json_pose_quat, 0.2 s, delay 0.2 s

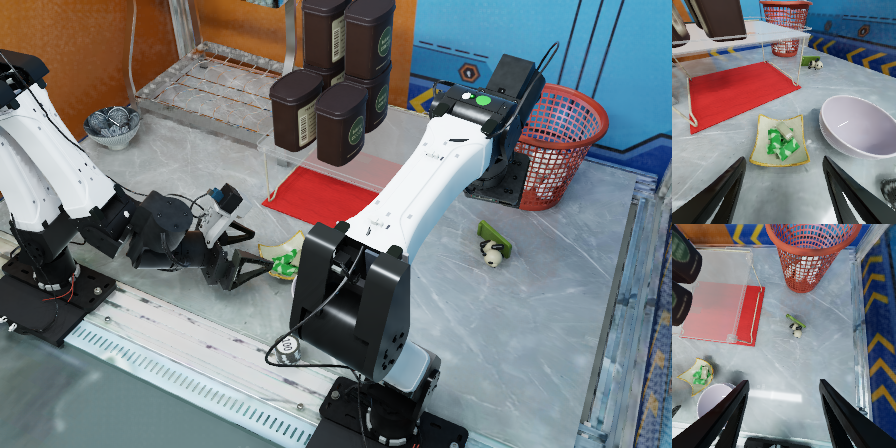R 258 -312 244, 58 7 -81, 9 -100 -2, 72. L 151 3 77, 72 -57 -40, -61 -79 2, 79. Camera -437 -434 807, 66 32 -68, 44 -90 0
{"right": {"position": [0.258, -0.312, 0.244], "rotation": [0.026, -0.952, -0.041, -0.304], "gripper": 0.072}, "left": {"position": [0.151, 0.003, 0.077], "rotation": [0.186, 0.795, -0.264, 0.514], "gripper": 0.079}}

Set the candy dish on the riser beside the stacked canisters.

{"right": {"position": [0.260, -0.318, 0.267], "rotation": [0.003, -0.940, -0.002, -0.340], "gripper": 0.073}, "left": {"position": [0.156, 0.000, 0.067], "rotation": [0.178, 0.798, -0.265, 0.512], "gripper": 0.080}}
